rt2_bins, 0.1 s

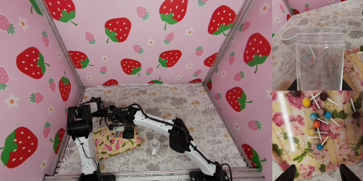R 257 137 75, 9 12 -99, 100 -3 8, 74. L 393 189 86, 11 -94 -32, -97 -3 -25, 54. Camera -104 77 866, 68 0 -74, -3 -100 -2

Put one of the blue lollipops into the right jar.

0 128 128 127 128 128 127 57 128 128 128 128 128 128 218
